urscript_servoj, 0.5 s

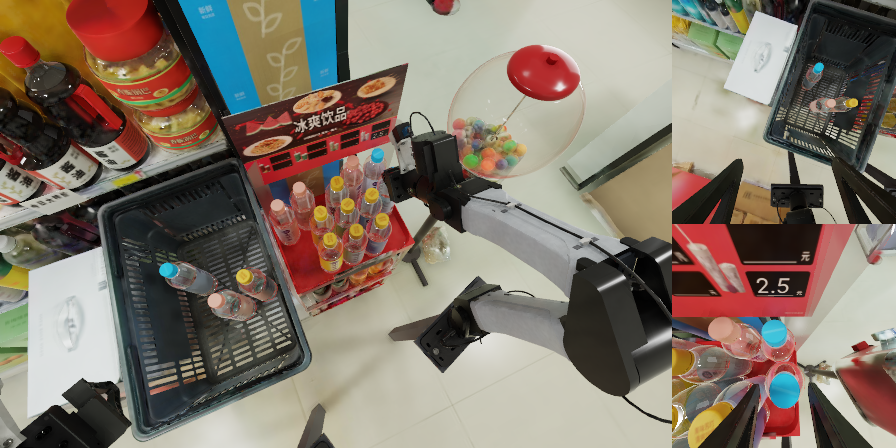R joints -18 75 35 -6 0 1, 327 -336 215, 66 -21 -72, -32 -95 -1, 50. L joints 13 78 97 -83 5 11, 276 280 424, 44 2 -90, 3 -100 0, 92. Camera 140 3 830, 28 -24 -93, -66 -75 0
servoj([-0.3195, 1.3091, 0.6035, -0.1031, -0.0009, 0.0090]) # right
rq_move(118) # right
servoj([0.2348, 1.3542, 1.6882, -1.4559, 0.0899, 0.1844]) # left
rq_move(0) # left

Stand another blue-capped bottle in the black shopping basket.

servoj([-0.3223, 1.3600, 0.5968, -0.0546, -0.0051, 0.0003]) # right
rq_move(116) # right
